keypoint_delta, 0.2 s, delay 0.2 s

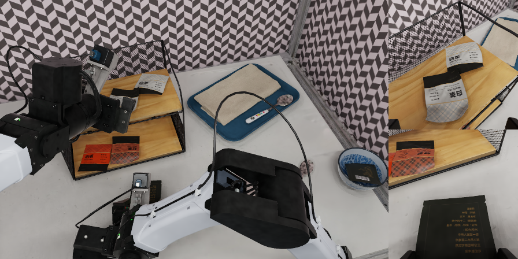R -114 700 376, -2 52 86, 100 6 -2, 69. L -169 488 504, 24 48 84, 93 12 -34, 91. Camera 745, 0 76 65, 100 0 0

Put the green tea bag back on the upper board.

R519439515472525466454568451 L478505462524475495544419525
